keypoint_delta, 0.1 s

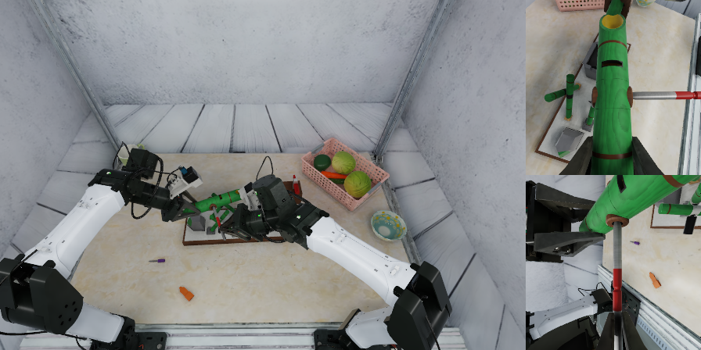R -101 627 354, -85 52 12, 53 85 7, 7. L -194 648 431, 71 69 17, 36 -15 -92, 34. Camera 881, 0 76 65, 100 0 0

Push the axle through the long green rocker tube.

R498502502503506499496494498 L499500501486508533510497471
